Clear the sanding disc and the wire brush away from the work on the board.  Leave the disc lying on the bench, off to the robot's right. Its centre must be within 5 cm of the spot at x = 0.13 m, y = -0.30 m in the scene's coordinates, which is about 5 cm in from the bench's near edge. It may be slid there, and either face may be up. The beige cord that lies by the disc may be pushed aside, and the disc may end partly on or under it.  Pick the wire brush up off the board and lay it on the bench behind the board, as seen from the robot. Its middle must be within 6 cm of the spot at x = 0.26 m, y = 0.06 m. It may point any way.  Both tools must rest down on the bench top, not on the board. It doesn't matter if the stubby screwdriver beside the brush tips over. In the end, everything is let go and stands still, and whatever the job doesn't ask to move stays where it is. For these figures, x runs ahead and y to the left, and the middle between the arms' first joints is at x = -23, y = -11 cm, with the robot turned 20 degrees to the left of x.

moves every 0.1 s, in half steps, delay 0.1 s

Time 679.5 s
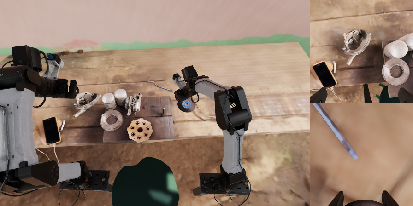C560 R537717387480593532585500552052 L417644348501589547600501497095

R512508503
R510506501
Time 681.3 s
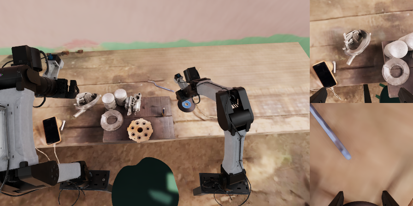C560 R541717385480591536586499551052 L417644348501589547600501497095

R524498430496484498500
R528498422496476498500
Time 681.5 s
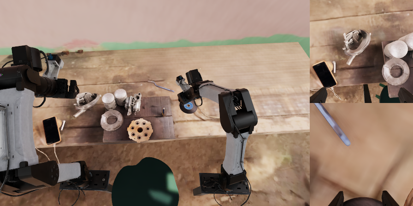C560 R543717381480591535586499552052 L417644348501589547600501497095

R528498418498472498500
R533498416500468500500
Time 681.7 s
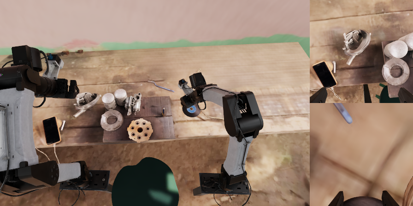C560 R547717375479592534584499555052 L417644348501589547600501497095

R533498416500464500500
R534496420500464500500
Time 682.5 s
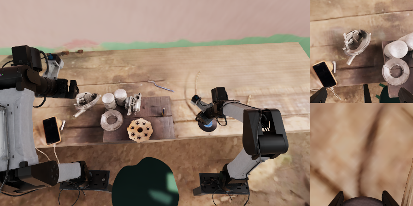C560 R564717353471592528567499574052 L417644348501589547600501497095

R507494464498478500500
R498482478498482502500
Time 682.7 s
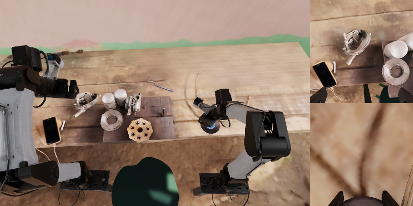C560 R565717351470592527565499576052 L417644348501589547600501497095

R491470485498486502500
R495438486500490502500
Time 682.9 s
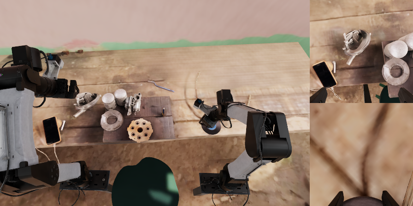C560 R566717350470592525563500577052 L417644348501589547600501497095

R499404488502492502500
R513378493508492503500
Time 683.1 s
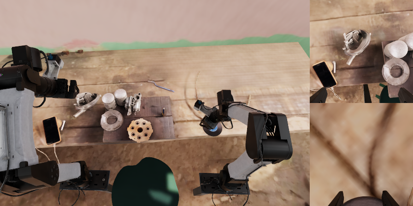C560 R566715345470594519563504577052 L417644348501589547600501497095

R520366498512492503500
R516390497512492503500
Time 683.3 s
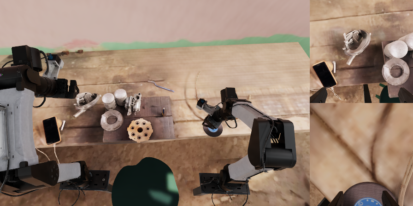C560 R569706345471593521564502577052 L417644348501589547600501497095

R507418492508490505500
R492446497508488505500
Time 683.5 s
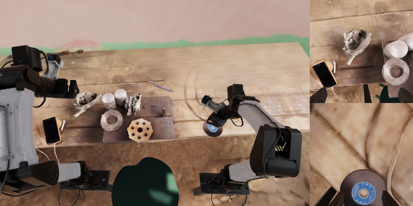C560 R572701343471594521564503576052 L417644348501589547600501497095

R487456509510490505500
R484458521516490505500
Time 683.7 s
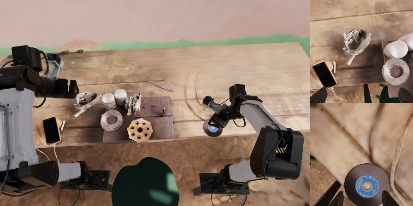C560 R572701341471594517564505577052 L417644348501589547600501497095

R486456529518490505500
R486456531520490506500
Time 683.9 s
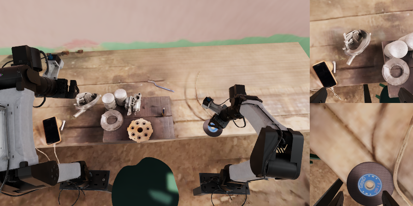C560 R572701340471594516564506577052 L417644348501589547600501497095

R485456533520492506500
R488462529518494505500
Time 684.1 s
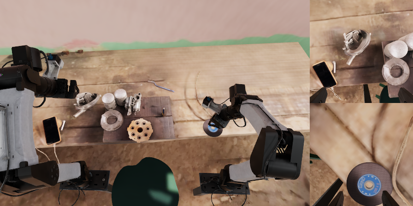C560 R571698342470593519562504578052 L417644348501589547600501497095

R491476517512496503500
R495490510506498502500
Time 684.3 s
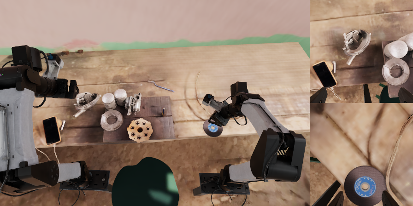C560 R571696344469592523562502579052 L417644348501589547600501497095

R498498506
R498500504
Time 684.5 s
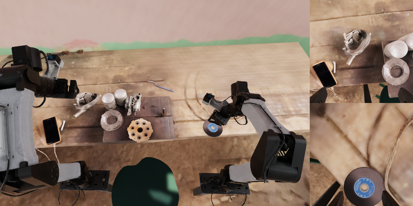C560 R571695344468592523561502579052 L417644348501589547600501497095

R500500504
R500500504
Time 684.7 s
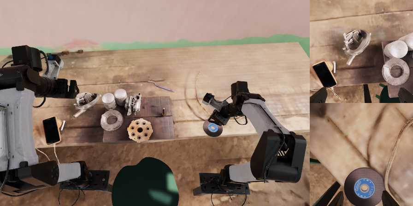C560 R570695344468592523561502579052 L417644348501589547600501497095

hold
hold
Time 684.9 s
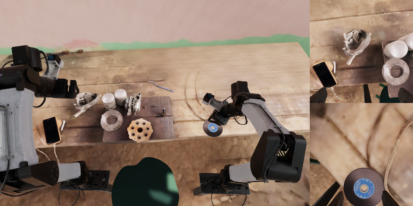C560 R571695344468592523561501579052 L417644348501589547600501497095

hold
hold
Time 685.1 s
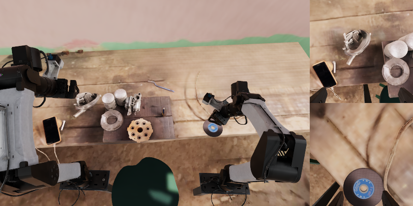C560 R570695344468592524561501579052 L417644348501589547600501497095

hold
hold
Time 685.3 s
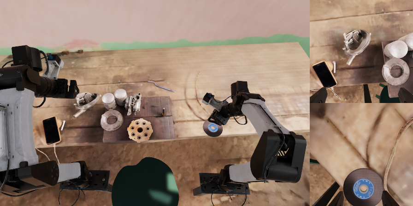C560 R570695344468592524561501579052 L417644348501589547600501497095

hold
hold
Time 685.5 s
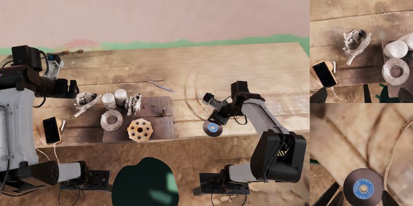C560 R570695344468592524561501579052 L417644348501589547600501497095

hold
hold
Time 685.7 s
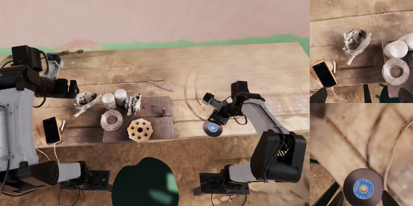C560 R570695344468592524561501579052 L417644348501589547600501497095

hold
hold
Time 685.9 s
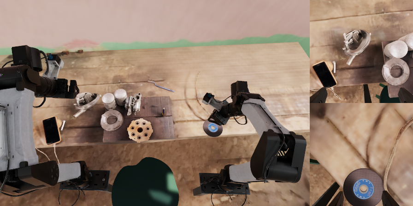C560 R570695344468592524561501579052 L417644348501589547600501497095

hold
hold
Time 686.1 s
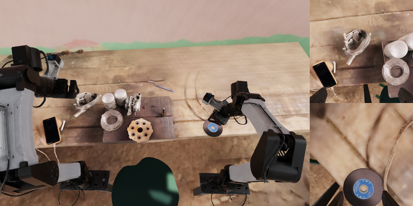C560 R570695344468592524561501579052 L417644348501589547600501497095

done
